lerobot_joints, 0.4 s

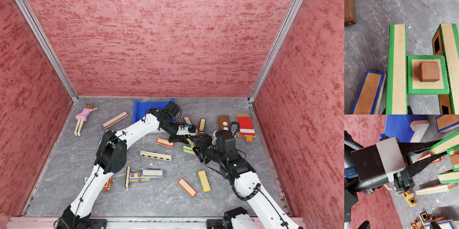R joints 17 56 39 -15 -21 79, 287 -154 199, 65 58 -49, -39 -30 -87, 57. L joints -39 144 130 -51 40 59, 371 -139 80, -17 -69 -70, -96 28 -5, 15. Camera -126 -62 893, 64 0 -77, 0 -100 0
{"right_j1.pos": 17.0, "right_j2.pos": 55.5, "right_j3.pos": 38.8, "right_j4.pos": -15.1, "right_j5.pos": -21.2, "right_j6.pos": 79.2, "right_grip.pos": 59, "left_j1.pos": -39.2, "left_j2.pos": 144.2, "left_j3.pos": 129.8, "left_j4.pos": -51.4, "left_j5.pos": 40.5, "left_j6.pos": 59.4, "left_grip.pos": 16}

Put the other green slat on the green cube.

{"right_j1.pos": 16.7, "right_j2.pos": 55.3, "right_j3.pos": 38.5, "right_j4.pos": -15.6, "right_j5.pos": -20.8, "right_j6.pos": 79.1, "right_grip.pos": 60, "left_j1.pos": -38.8, "left_j2.pos": 147.5, "left_j3.pos": 128.6, "left_j4.pos": -51.9, "left_j5.pos": 43.0, "left_j6.pos": 63.0, "left_grip.pos": 0}
